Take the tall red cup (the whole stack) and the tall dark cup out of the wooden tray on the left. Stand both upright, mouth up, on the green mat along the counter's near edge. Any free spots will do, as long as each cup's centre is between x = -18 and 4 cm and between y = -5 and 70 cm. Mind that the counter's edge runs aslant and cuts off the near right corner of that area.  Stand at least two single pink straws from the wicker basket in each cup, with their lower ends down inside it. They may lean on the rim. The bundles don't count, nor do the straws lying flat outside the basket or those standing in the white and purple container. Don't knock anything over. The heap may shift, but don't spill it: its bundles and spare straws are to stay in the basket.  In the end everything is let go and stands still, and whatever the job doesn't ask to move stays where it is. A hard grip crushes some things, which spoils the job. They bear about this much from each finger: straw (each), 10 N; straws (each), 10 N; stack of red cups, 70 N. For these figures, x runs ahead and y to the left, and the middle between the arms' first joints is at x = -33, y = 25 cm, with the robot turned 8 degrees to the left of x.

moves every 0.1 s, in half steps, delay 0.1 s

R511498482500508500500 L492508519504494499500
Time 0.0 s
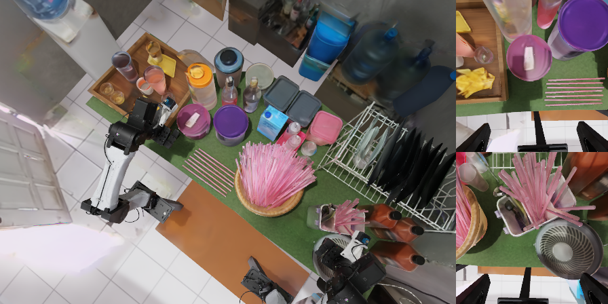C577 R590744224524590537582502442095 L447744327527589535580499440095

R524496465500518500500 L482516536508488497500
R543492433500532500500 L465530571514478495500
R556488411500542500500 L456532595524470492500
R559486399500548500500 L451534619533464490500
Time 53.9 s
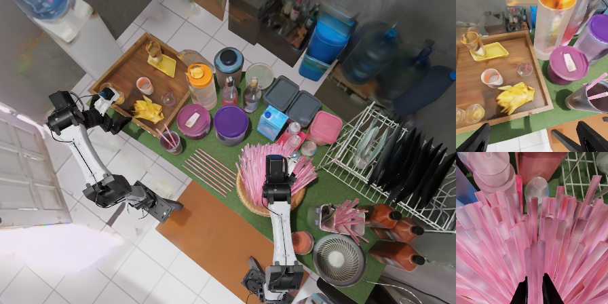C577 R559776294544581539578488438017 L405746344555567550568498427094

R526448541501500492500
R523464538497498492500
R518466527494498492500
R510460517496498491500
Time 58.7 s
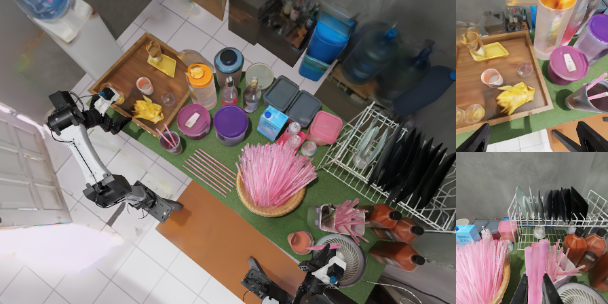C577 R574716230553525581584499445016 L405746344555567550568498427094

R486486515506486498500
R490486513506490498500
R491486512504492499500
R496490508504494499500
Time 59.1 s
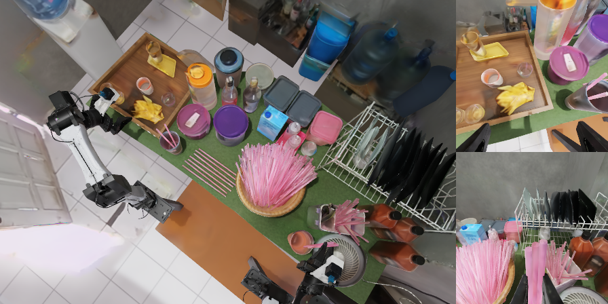C577 R573715231549524584586500449016 L405746344555567550568498427094

R499492506
R501494504
R501496502
R501500502
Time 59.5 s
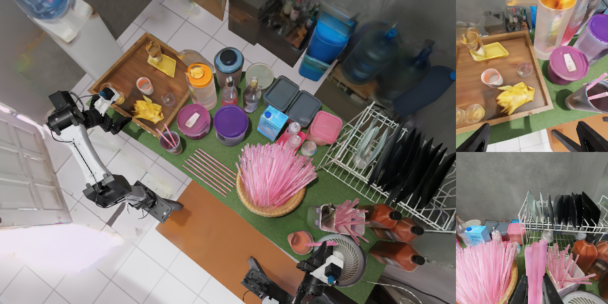C577 R572714232547523585587500451016 L405746344555567550568498427094

hold
hold
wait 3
R504518499
R506538498500504500500
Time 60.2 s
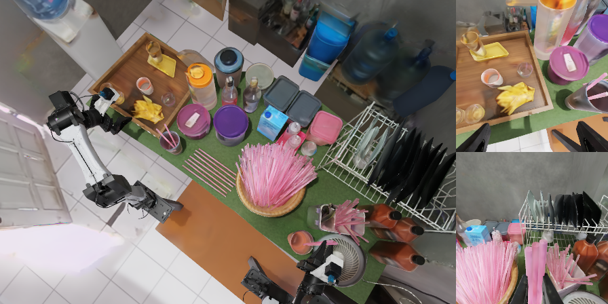C577 R572714232547523585587500451016 L405746344555567550568498427094

R506564498
R505574496
R505574496
R503572498
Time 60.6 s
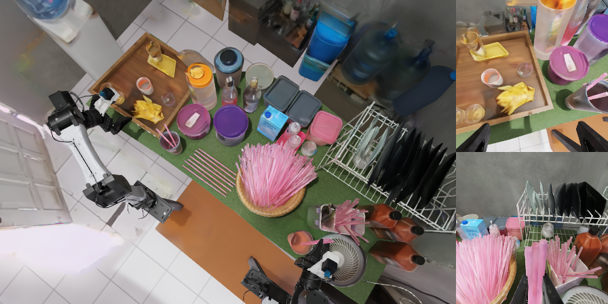C577 R573724232548525584587500451016 L405746344555567550568498427094

R502574499
R502576499
R502576499506500498500
R502578499506500498500
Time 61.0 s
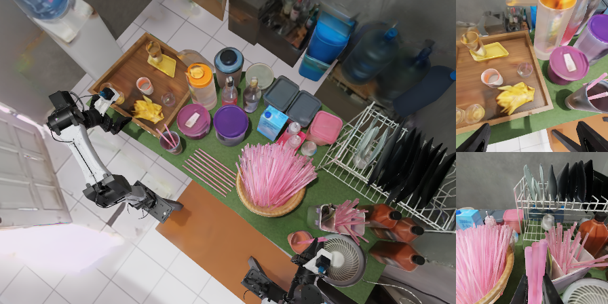C577 R573740232548526584587500450016 L405746344555567550568498427094

R500578500506500498500
R498578501506500498500
R497576500506500498500
R499574498506500498500
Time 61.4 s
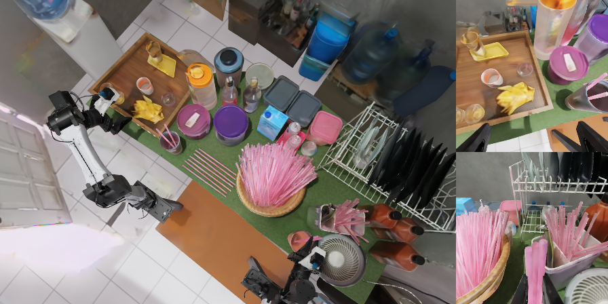C577 R573753232549526583586500450016 L405746344555567550568498427094

R500558500506500498500
R498544501506500498500
R498520501506500498500
R500506500506500498500
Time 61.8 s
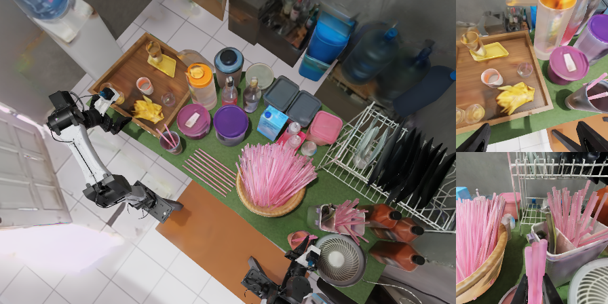C577 R573764232549526583586500450016 L405746344555567550568498427094

hold
hold
R497508500
R497510500
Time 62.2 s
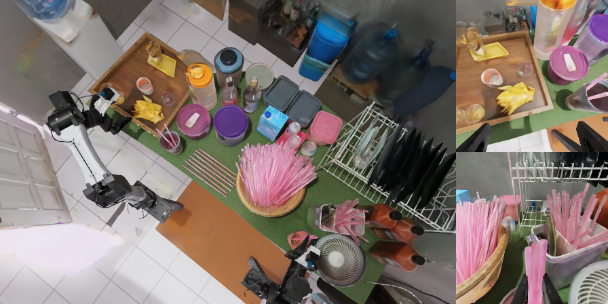C577 R574763232549523584586500450016 L405746344555567550568498427094

R499508498
R499504498
hold
hold
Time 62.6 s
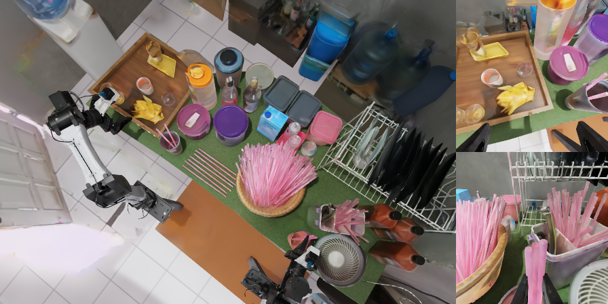C577 R573764232549523584586500450016 L405746344555567550568498427094

hold
hold
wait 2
R500502500500500500514
R500502500500500500514
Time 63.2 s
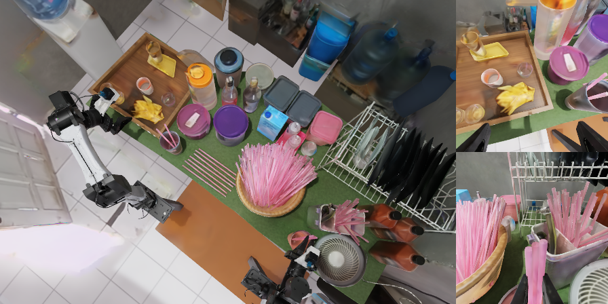C577 R573764232549523584586500449021 L405746344555567550568498427094

R500502500500500500509
hold
hold
hold
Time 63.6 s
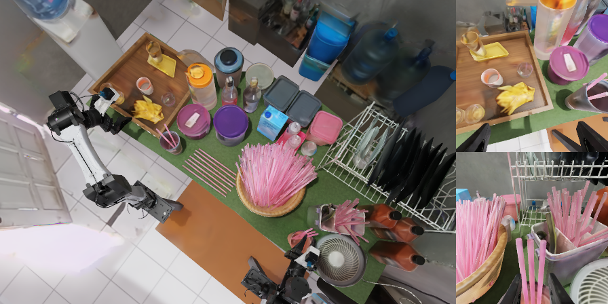C577 R573764232549523584586500449030 L405746344555567550568498427094

R499476498
R496456495
R494424492
R493404490
R494406492
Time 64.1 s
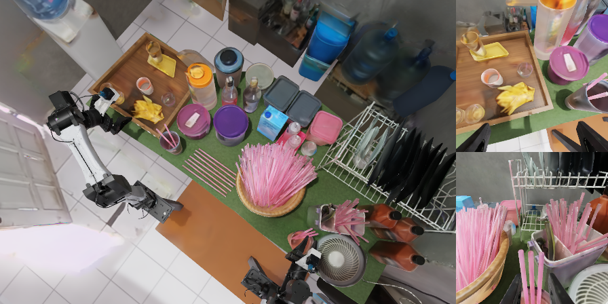C577 R573753231550519585586501449030 L405746344555567550568498427094

R494418492491500504500
R495430494489500506500
R496436495489500506500
R498454497489500506500
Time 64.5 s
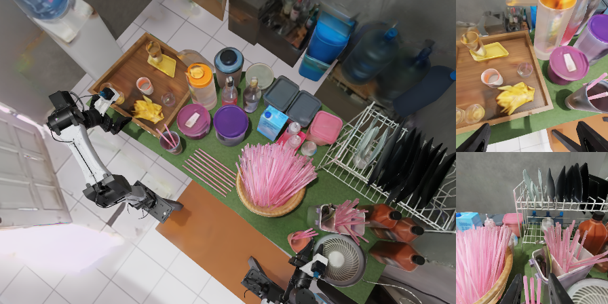C577 R572737230549518585586501450030 L405746344555567550568498427094

R499470498491500504500
R499492498491500504500
R499502498491500504500
R499504498492500503500
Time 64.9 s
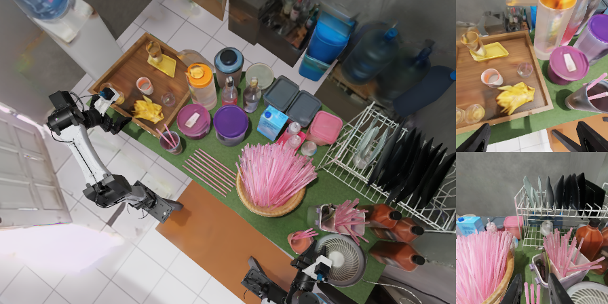C577 R572733230549520585586501450030 L405746344555567550568498427094

R500502500494500502500
hold
hold
hold
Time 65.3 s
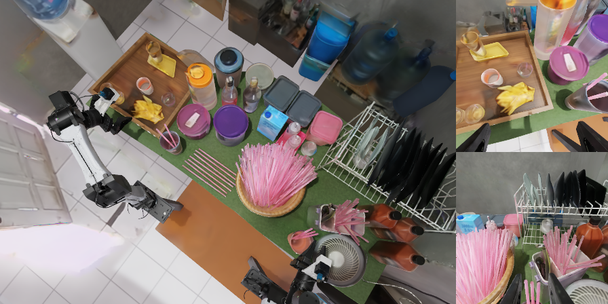C577 R572734230549522584586501450030 L405746344555567550568498427094

hold
hold
hold
hold
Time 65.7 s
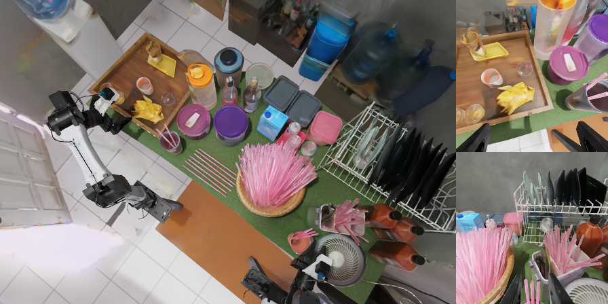C577 R572734230549523584586501450030 L405746344555567550568498427094

hold
hold
hold
hold
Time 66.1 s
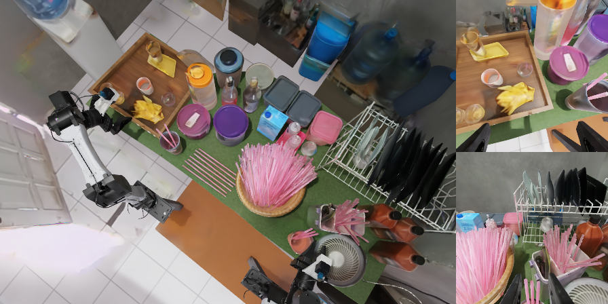C577 R572734230549523584586500450030 L405746344555567550568498427094

hold
hold
hold
hold
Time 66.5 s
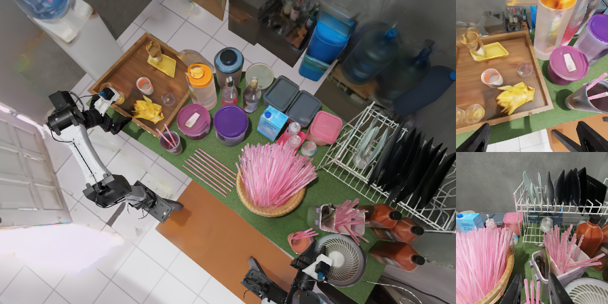C577 R572734230549523584586500450030 L405746344555567550568498427094

hold
hold
hold
hold
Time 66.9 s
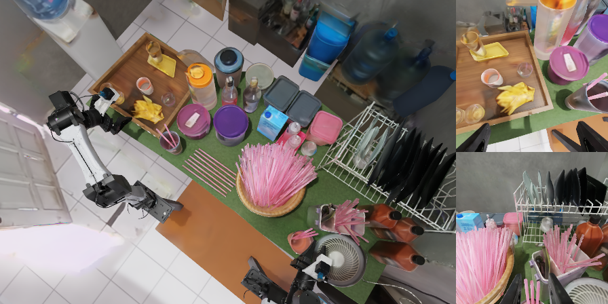C577 R572734230549523584586500450030 L405746344555567550568498427094

done
